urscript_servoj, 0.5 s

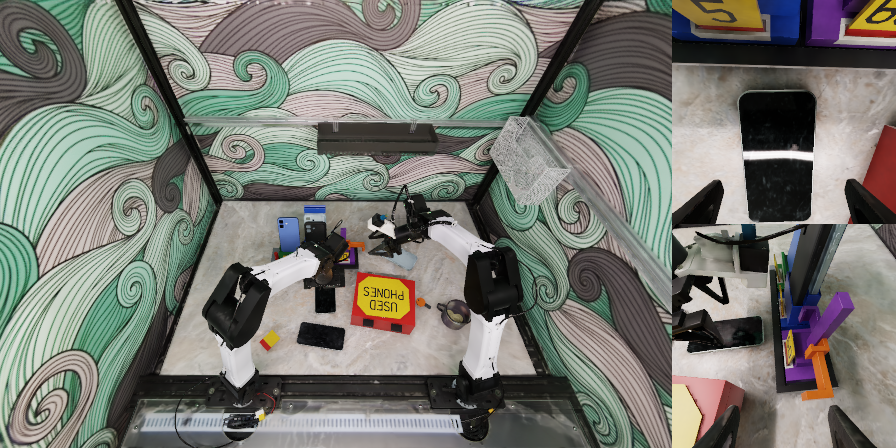R joints 15 117 91 -42 -51 -60, 406 -65 148, 5 81 -58, 100 -7 -2, 61. L joints -37 105 72 -45 -5 -40, 309 89 64, 22 -5 -97, 4 -100 6, 86. Camera -120 60 894, 64 0 -77, 0 -100 1
servoj([0.2540, 2.0359, 1.5857, -0.7302, -0.8917, -1.0400]) # right
rq_move(88) # right
servoj([-0.6446, 1.8316, 1.2553, -0.7884, -0.0944, -0.6922]) # left
rq_move(18) # left

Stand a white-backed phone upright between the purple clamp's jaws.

servoj([0.1454, 2.3980, 1.8565, -0.9059, -1.1770, -1.2246]) # right
rq_move(127) # right
servoj([-0.6517, 1.8433, 1.2606, -0.8149, -0.1170, -0.7044]) # left
